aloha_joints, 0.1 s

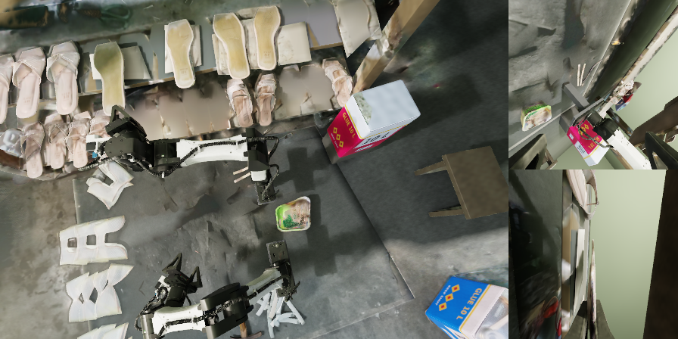R joints -5 92 93 -9 65 -87, 397 -379 636, 32 -94 -5, 7 -3 100, 6. L joints 5 126 98 -91 48 1, 339 87 313, -26 -77 -59, 39 -64 66, 94. Camera 80 26 1294, -5 -23 -97, -98 19 0
[0.080, 2.193, 1.717, -1.590, 0.836, 0.017, 1.00, -0.092, 1.602, 1.632, -0.149, 1.142, -1.521, 0.07]

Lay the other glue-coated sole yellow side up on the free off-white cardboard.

[0.080, 2.193, 1.717, -1.590, 0.836, 0.017, 1.00, -0.238, 1.690, 1.704, -0.085, 1.065, -1.498, 0.00]
